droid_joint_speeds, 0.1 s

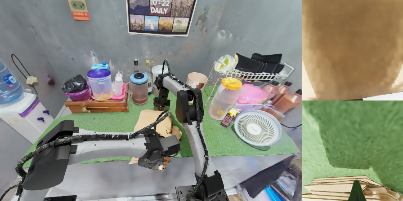R joints 13 145 133 -82 -5 29, 453 -190 40, -10 7 -99, -27 -96 -4, 0. L joints -75 125 98 -58 -8 -58, 133 -104 42, 15 -3 -99, -30 -96 -1, 0. Camera -83 -65 637, 73 -8 -67, -8 -100 4

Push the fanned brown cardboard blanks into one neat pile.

[0.00, -0.03, -0.03, 0.00, -0.01, 0.00, 1.00, 0.00, 0.00, -0.01, 0.01, 0.00, -0.01, 1.00]
